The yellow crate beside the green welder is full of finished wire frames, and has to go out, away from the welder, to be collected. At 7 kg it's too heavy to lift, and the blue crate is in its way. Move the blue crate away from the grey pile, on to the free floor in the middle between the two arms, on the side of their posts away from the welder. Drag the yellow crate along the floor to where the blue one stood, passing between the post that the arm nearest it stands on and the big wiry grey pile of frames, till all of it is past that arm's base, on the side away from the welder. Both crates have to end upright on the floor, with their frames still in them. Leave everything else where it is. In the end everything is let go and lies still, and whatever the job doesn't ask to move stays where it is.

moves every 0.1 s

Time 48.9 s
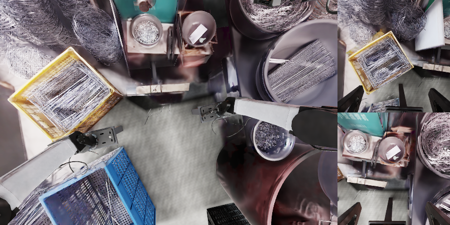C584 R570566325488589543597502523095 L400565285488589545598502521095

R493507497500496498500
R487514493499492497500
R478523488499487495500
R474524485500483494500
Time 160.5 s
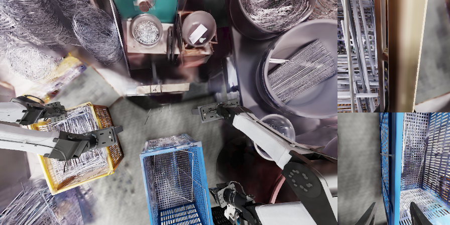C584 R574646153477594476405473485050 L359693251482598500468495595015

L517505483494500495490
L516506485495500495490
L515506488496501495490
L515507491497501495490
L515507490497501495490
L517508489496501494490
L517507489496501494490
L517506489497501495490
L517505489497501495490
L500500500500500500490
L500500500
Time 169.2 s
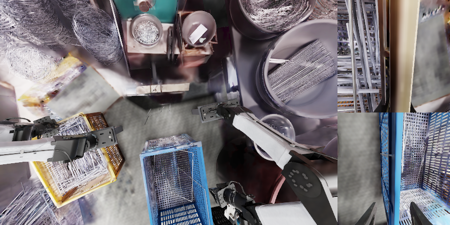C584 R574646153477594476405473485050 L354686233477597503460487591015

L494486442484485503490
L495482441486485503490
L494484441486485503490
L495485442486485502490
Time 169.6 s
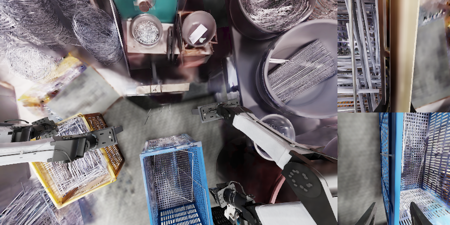C584 R574646153477594476405473485050 L352685230476597503458487590016

L497485447486486502490
L500483443485485502490
L498479452487489503490
L495483461486491502490
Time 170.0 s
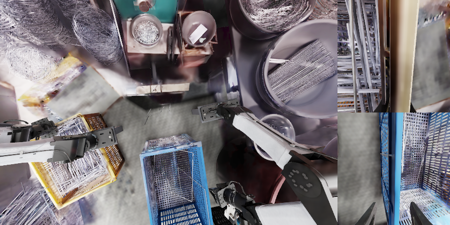C584 R574646153477594476405473485050 L351685230476597503457487589015

L500496471484493499490
L505506476483494496490
L506507476483494496490
L508508480486495496490
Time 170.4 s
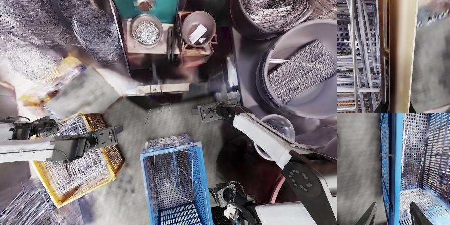C584 R574646153477594476405473485050 L350689231478598498457492590015

L508504481488497496490
L510504483489497495490
L511503484490498495490
L511501486492499496490
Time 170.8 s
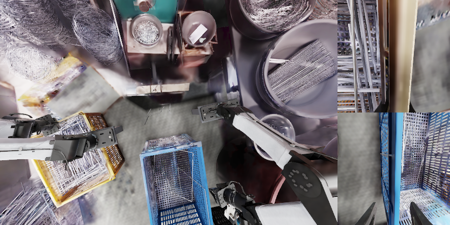C584 R574646153477594476405473485050 L350692232480598495457495590014

L514503488494499495490
L514504490495500495490
L514505493496500495490
L514507496497501494490
L514508498497502494490
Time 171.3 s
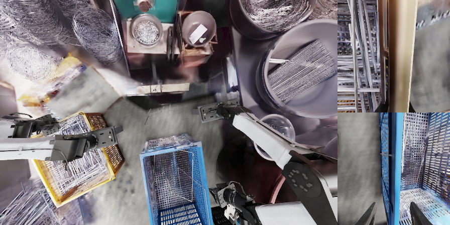C584 R574646153477594476405473485050 L350692232480598494457496590014

L514507498498502494490
L514507497498501495490
L514506497498501495490
L514506497498501495490
L500500500500500500490
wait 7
L500500500500500500515
L500500500500500500515
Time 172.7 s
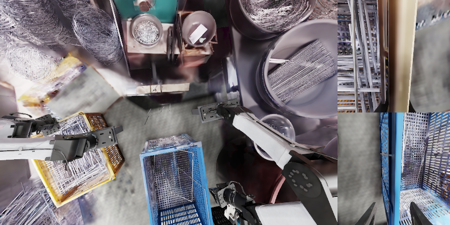C584 R574646153477594476405473485050 L350692232480598494457497590021

L509507506500500497513
L517514511501500494500
L516513510501500491500
L511511507502500490500
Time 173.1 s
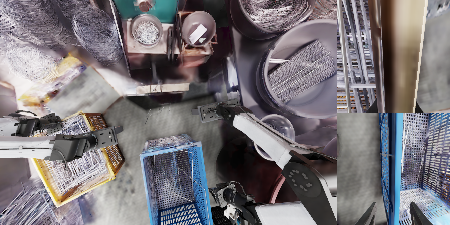C584 R574646153477594476405473485050 L354695234486599494458500591027

L502506504502499494473
L500505503502499497473
L503505503502499497488
L502505503503500498488
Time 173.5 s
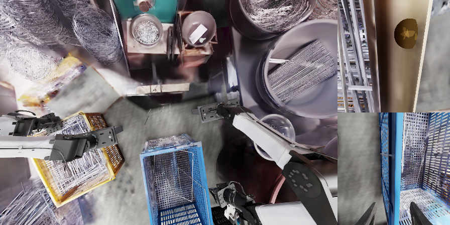C584 R574646153477594476405473485050 L354695234489599493456501590013

L502505503503500498488
L500494495500499500490
L499484486497497501490
L500472480498496502490
L500462475499495504490
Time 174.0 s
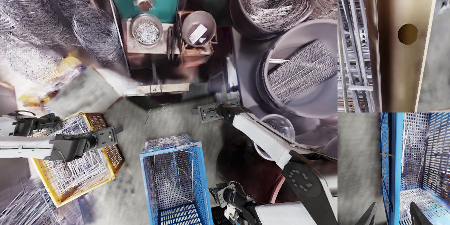C584 R574646153477594476405473485050 L354695234488599494456500590013

L504458474501496503490
L511456473501496501490
L516464477500496498490
L521472480499497495490
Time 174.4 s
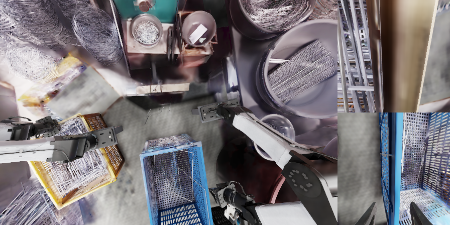C584 R574646153477594476405473485050 L355688231485599500456493590013

L528480483498498493490
L536484484497499491490
L543487485497500489490
L548490486497500488490
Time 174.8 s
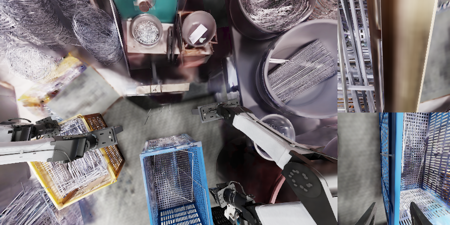C584 R574646153477594476405473485050 L357687231484599502457491590013

L549491486497500487490
L549491485496500487490
L549492485496500487490
L549492484496500487490
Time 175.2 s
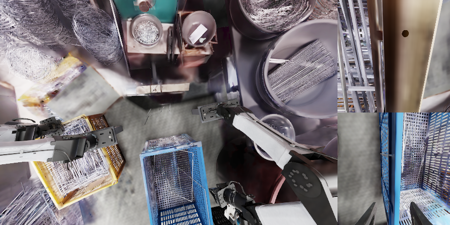C584 R574646153477594476405473485050 L361687232485599504461490591014

L550492484496500487490
L551493483496500487490
L553493482496500487490
L557489480496500487490
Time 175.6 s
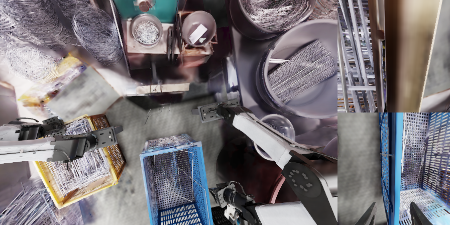C584 R574646153477594476405473485050 L363688232485599505463490592014

L558492482496501486490
L561492480496500485490
L561487478497500486490
L562491480497501485490
